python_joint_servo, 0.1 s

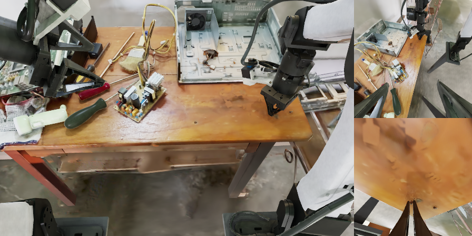R joints -9 108 68 -54 1 -51, 308 -279 25, -7 0 -100, 67 -74 -4, 5. L joints 9 74 69 -74 54 75, 249 130 251, 24 -78 -58, -95 -31 2, 91. Camera -82 0 548, 58 -4 -81, -4 -100 2
right.servo_j([-0.156, 1.891, 1.194, -0.946, 0.016, -0.889])
right.gripper.move(0.005)
left.servo_j([0.156, 1.290, 1.205, -1.291, 0.948, 1.303])
left.gripper.move(0.091)

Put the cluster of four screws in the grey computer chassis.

right.servo_j([-0.152, 1.825, 1.347, -1.006, -0.032, -0.728])
right.gripper.move(0.002)
left.gripper.move(0.092)
